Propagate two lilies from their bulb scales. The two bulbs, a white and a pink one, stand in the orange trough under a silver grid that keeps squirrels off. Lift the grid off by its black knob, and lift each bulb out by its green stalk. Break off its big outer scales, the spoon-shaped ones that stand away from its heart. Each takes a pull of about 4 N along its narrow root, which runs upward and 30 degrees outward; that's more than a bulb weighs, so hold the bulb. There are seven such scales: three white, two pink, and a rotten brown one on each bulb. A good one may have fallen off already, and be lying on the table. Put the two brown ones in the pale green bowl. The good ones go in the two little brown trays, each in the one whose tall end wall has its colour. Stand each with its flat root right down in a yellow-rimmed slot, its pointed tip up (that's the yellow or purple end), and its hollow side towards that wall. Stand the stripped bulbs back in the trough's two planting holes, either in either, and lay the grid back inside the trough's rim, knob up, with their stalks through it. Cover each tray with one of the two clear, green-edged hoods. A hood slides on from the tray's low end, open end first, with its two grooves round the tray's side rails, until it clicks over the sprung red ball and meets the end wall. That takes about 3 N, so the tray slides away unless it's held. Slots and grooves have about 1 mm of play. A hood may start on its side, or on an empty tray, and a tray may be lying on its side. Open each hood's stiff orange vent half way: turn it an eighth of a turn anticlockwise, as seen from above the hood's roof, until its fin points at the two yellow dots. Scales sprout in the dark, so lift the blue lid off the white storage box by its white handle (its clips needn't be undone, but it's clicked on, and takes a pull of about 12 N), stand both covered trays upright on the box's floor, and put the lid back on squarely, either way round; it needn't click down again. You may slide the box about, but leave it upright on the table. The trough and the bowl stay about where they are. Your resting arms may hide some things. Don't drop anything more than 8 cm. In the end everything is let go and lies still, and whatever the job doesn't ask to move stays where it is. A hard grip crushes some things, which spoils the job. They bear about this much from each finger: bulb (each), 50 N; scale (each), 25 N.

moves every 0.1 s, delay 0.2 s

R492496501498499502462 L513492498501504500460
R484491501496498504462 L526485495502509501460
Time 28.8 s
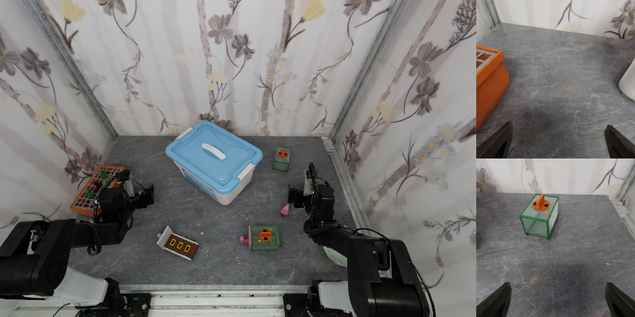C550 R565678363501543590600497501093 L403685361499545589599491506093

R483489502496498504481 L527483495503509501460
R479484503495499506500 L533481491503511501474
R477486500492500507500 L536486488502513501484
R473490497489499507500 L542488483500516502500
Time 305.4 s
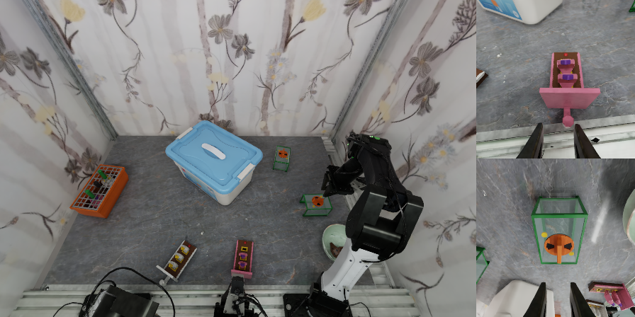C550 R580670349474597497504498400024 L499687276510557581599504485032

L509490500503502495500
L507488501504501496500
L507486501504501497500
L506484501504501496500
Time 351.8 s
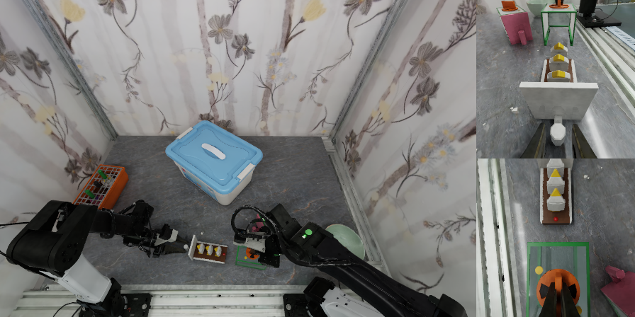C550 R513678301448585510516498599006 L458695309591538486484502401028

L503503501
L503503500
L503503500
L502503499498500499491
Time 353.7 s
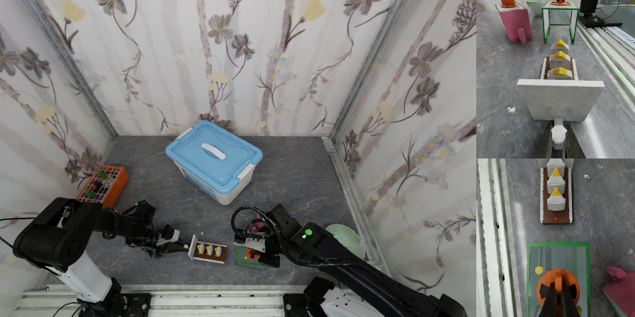C550 R513678301448585510516498599006 L459696309592537485484500401014

R489507501
R488508502
R487507505501502502494
R488506507502503502494
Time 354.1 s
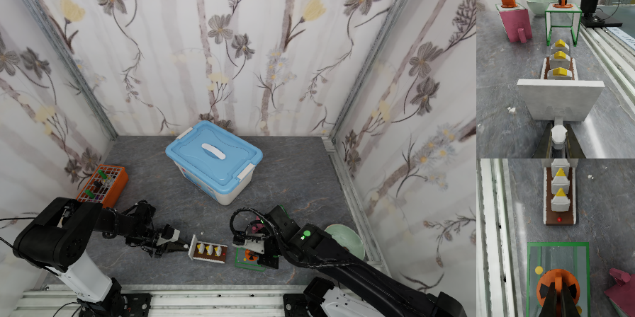C550 R512680299448585509514499599006 L459696309592537485484499401014

R489505507502503502494
R489505508502503502494
R491504508502503501494
R490503508502502501494
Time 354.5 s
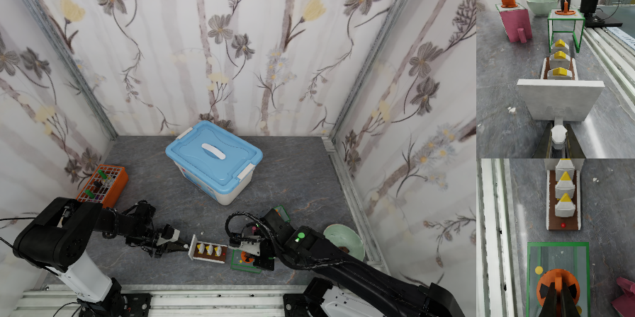C550 R509682299447584508514499599006 L459696309592537485484499401014

R489502508
R491502508
R494500508
R495499508502502501494
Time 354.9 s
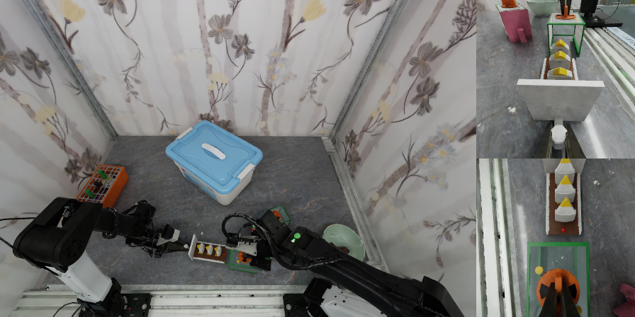C550 R507683299446584508514499599006 L459696309592537485484499401014

R496499507
R497499507
R497499507
R497499506
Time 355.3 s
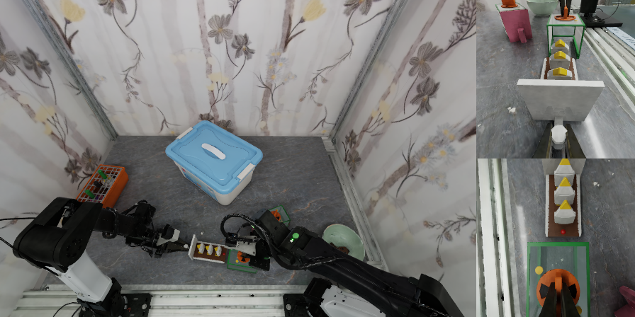C550 R506683299446584509515499599006 L459696309592537485484499401014

R498498505
R498498504
R499497503
R499498502
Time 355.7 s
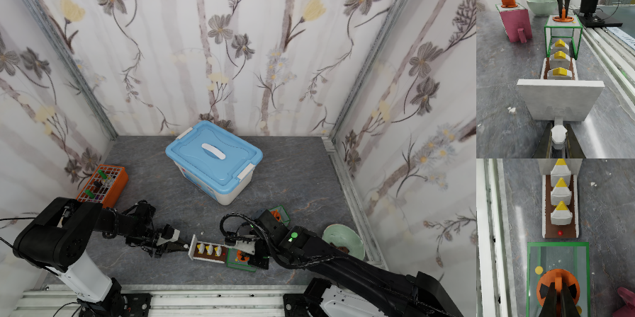C550 R506683300446584510516498599006 L459696309592537485484499401014

R499498501
R499498501
R499498501
R499498501
R499498501
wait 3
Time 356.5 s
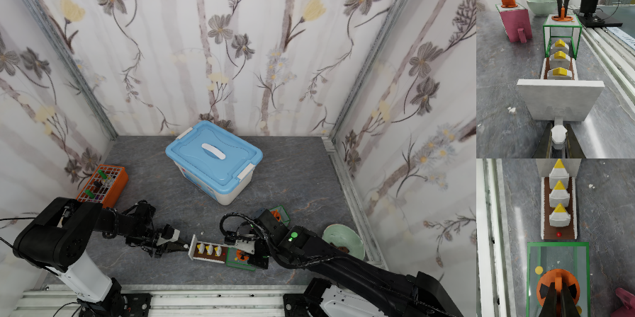C550 R505683301446583511516498599006 L459696309592537485484499401014

hold
R499500500
R498500502499500499494
R499500502
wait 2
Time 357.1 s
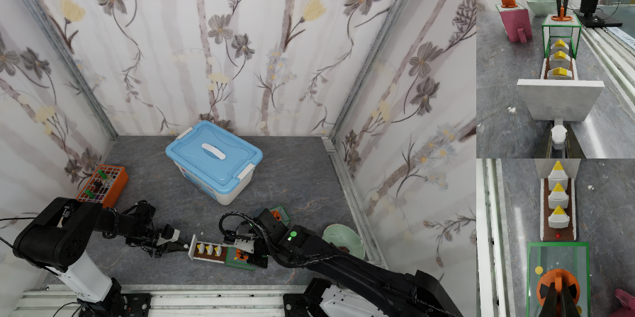C550 R505683301446584510516498599006 L459696309592537485484499401014

R501501498
R501501498
R501501498
R502501499
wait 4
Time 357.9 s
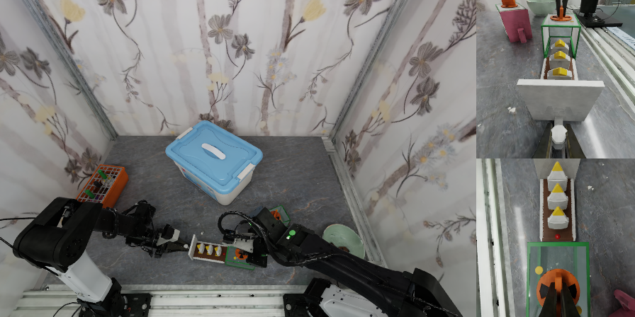C550 R505683301447584510516498599006 L459696309592537485484499401014

hold
R499499500
R498498501
R497498502
R496497502
R495498502
R495499502
R494499503
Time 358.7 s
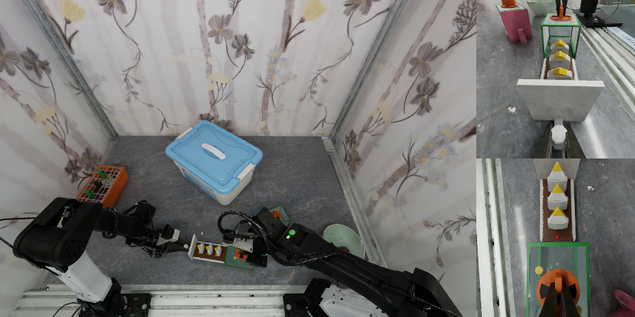C550 R504682302447584510516498599006 L459696309592537485484499401014

R493498503500499500494
R491498504
R490498503500498500494
R491498503
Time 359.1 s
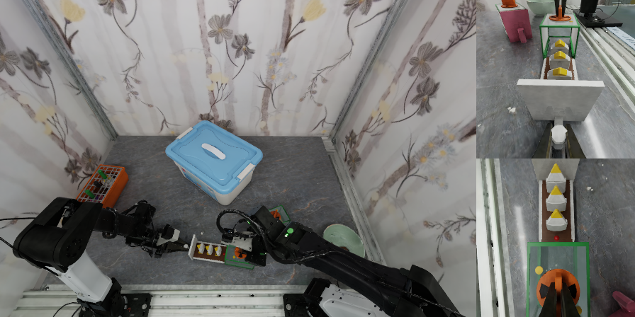C550 R504682302447584509516499599006 L459696309592537485484499401014

R493498502
R494498501
R495497501
R495497501
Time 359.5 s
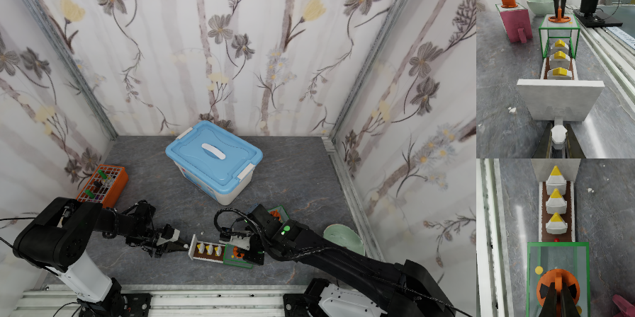C550 R502682303448585508515500599006 L459696309592538485484500401014

R495498501
R495498501
R496498502
R497498502
R498498502
R498498502
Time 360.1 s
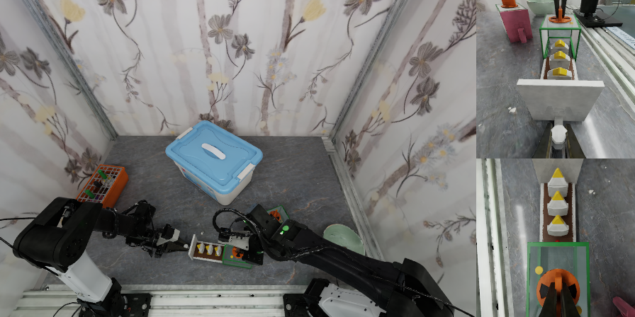C550 R502683302448585508514500599006 L459696309592538485484500401014

R498498502
R498498502
R498498501
R498498501
R499498501
R499498501
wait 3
R496498501
R494497501
R490497501
R487499501501501501494
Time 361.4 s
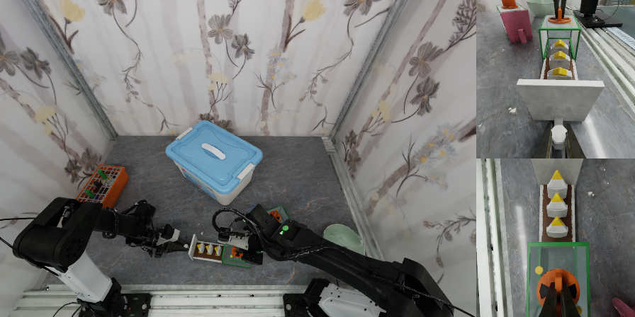C550 R501682303447585508514499599006 L459696309592537485484500401014

R486500501 L499502499
R486500502501501502494 L499502499
R483500503 L499502499
R480499503
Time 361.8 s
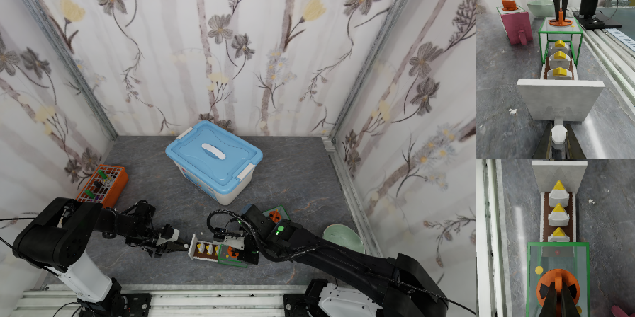C550 R497682303447584509514498599006 L459696309592537485484500401014

R476498504
R476497504
R475496504501501503494
R475496505501501503494
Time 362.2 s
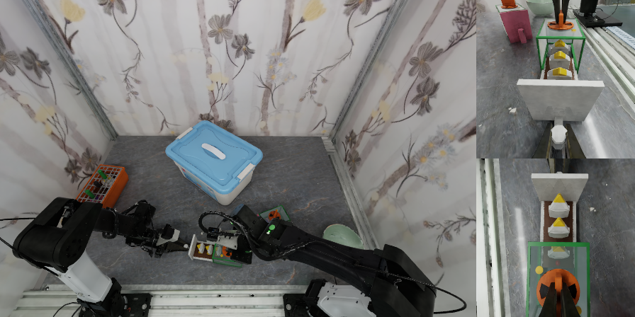C550 R493682303448585509513498599006 L459696309592538485484500401014

R474496505501501504494
R472496505501501504494
R472496505501501504494
R471495505501501505494
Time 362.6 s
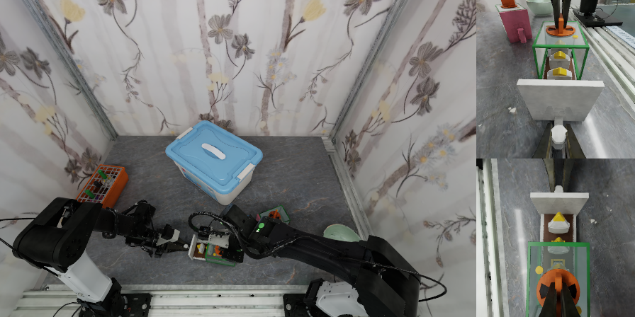C550 R487682304449585509514498599006 L459696309591538485484500401014

R473495505501501505494
R475495505501500505494
R480495504502500505494
R481495504502500505494
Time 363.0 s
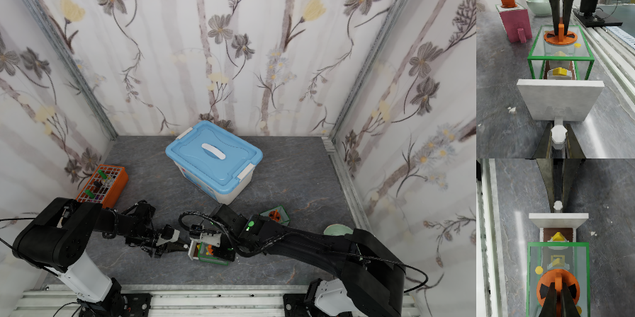C550 R481682305449585509514498599006 L459696309591538485484500401014

R482495504502501505494
R480495504502500505494
R480495504502500506494
R480494504502500506494
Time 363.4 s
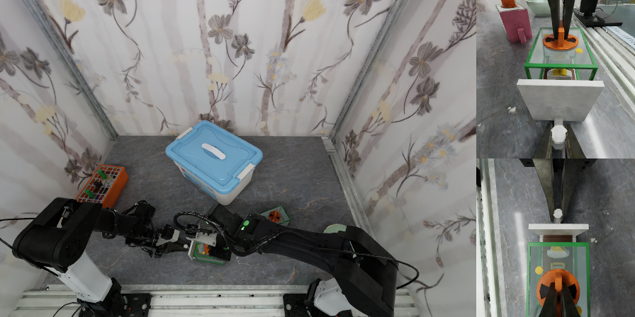C550 R478682305449585509514498599006 L458696309591538485484500401014

R479494505502500506494
R480494504502500506494
R483494504502500506494
R487494503502500506494
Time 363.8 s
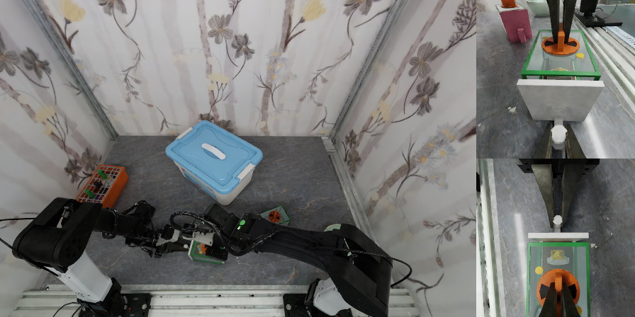C550 R475682306448585509514498599006 L458696309591538485484500401014

R487494503502500506494
R487494503502500506494
R487494503502500506494
R487495503502500505494
R487494503502500505494
R487494503501500505494
R488494504501500506494
R488494504501500506494
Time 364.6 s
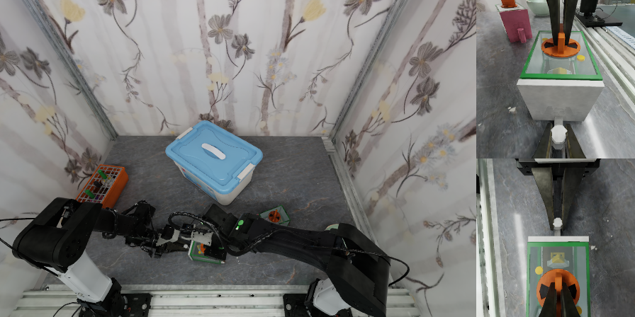C550 R475682305449585510515498599006 L458696309592538486484500401014

R488495503501500506495
R488494503501500506495
R488494503501500506495
R488495503501500506495
R488495503501500506495
R490496502501496504495
R493497502501492502495
R495498501500488500495
R498499500500485499494
R499499498500480499494
R499499496501475500494 L502500499
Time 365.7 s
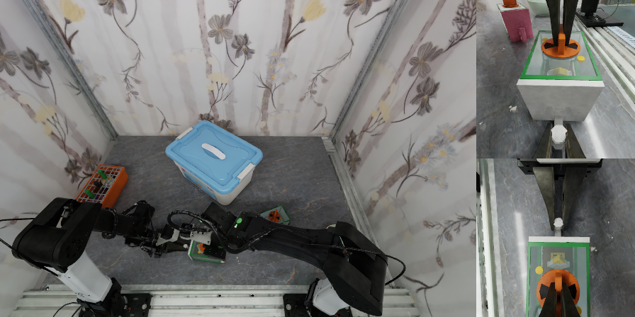C550 R475682306449586507510498599006 L458696310592538486486499401014

R500499496501471501494 L502500499
R500499495501469501494 L502500498
R500499495501468501494 L503500498
R501500494501467502494 L503500498
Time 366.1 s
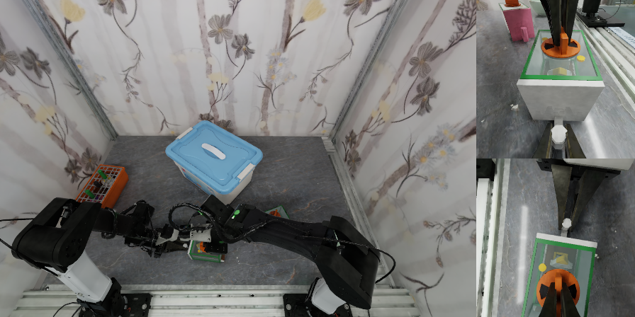C550 R474682306449586497493499600006 L458696310592538487486499401014

R501500494501467502494 L503500498
R501500493501467502494 L503500497
R501499493501467503494 L503499497
R502499493501467503494 L503499497
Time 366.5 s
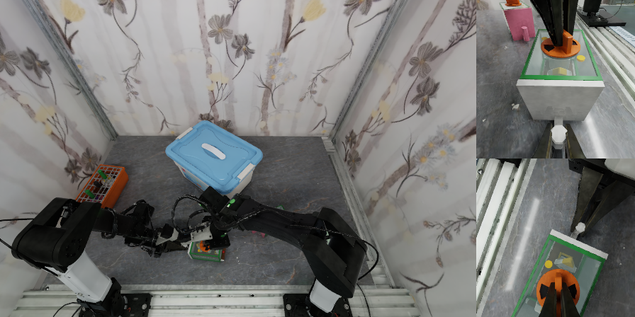C550 R474682306452586484467499594006 L458696310592538487486499401014

R502499493500475503494 L503499496
R502500493500482503494 L503499496
R501499494500489503494 L503499496
R501499494499492503494 L503499496
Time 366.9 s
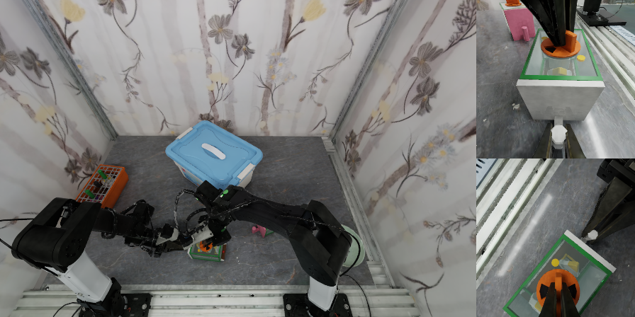C550 R474682306457586474446499584006 L458696310592538487486500401014

R501499494498493502494 L503499496
R501499494498494502494 L503499496
R501499495498495502494 L502499497
R500499495498496502494 L502499497
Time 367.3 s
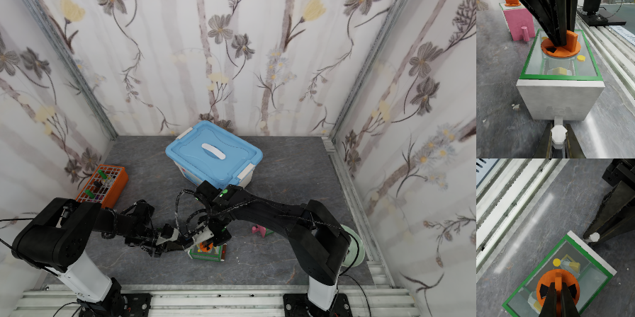C550 R474682306458587473442497581006 L458696310592538487486500401014

R500499496498497502494 L502499497
R500499496498498502495 L501499498
R499499497 L501499498
R499499497 L501499498
